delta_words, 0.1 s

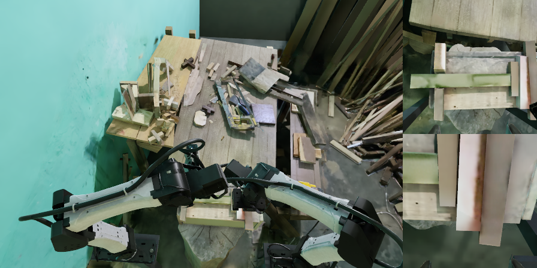R 161 836 264, -1 100 1, 100 1 -2, 55. L -7 689 291, 14 86 50, 99 -13 -5, 46. Camera 1076, 1 83 56, 100 -1 0

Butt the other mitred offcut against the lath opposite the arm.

done
